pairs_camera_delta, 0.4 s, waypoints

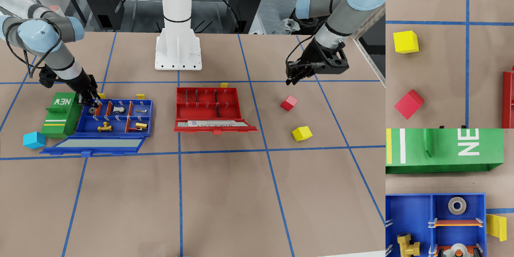R -418 -118 701, -5 41 91, -1 -91 41, 40. L 394 -188 643, -5 42 91, -100 2 -6, 24. Camera 704, 5 -42 -91

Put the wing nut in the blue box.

R: position x=-2 y=+14 z=+32 rotation rx=-0.1 ry=+0.0 rz=+0.1 grip=-40 | L: position x=+1 y=-1 z=+0 rotation rx=+0.1 ry=+0.2 rz=-0.3 grip=+1
